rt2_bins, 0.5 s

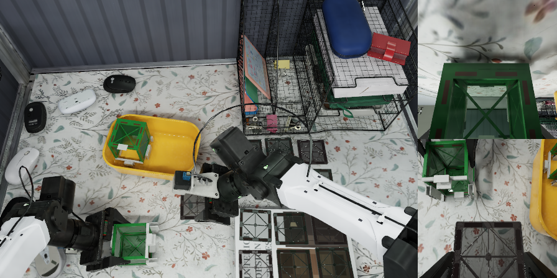R 254 28 122, 1 62 -78, 100 -3 -1, 74. L 185 200 63, -1 -64 -77, 100 0 0, 77. Camera -5 11 864, 49 -1 -87, -5 -100 -1

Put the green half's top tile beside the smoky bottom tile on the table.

0 156 88 105 127 129 122 75 157 119 152 160 69 92 154
